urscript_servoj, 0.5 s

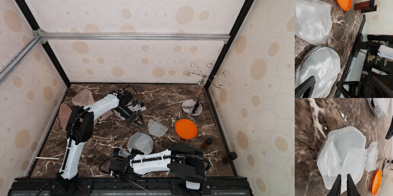R joints 82 103 57 -41 46 12, 165 -20 61, 71 -6 -70, 64 -36 68, 8. L joints -30 131 107 -70 59 12, 295 -39 123, -46 -72 -52, -38 -37 85, 94. Camera -114 -64 893, 63 -2 -78, 0 -100 2
servoj([1.4278, 1.7903, 1.0027, -0.7121, 0.8022, 0.2181]) # right
rq_move(235) # right
servoj([-0.5269, 2.2828, 1.8661, -1.2263, 1.0331, 0.2096]) # left
rq_move(14) # left

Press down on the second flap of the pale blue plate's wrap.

servoj([1.4141, 1.8129, 1.0486, -0.6223, 0.8708, -0.1656]) # right
rq_move(236) # right
servoj([-0.5303, 2.3231, 1.8712, -1.3980, 1.0601, 0.3265]) # left
rq_move(11) # left
